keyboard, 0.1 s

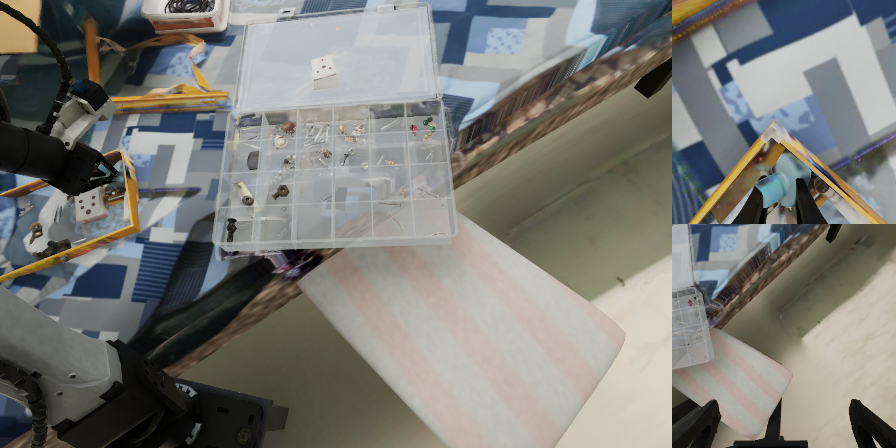R 307 234 165, 9 88 46, 98 1 -21, 93. L -402 532 333, 20 93 30, 87 -3 -49, 22. Camera 559, -9 91 40, 99 10 0

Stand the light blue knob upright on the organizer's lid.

L> x4
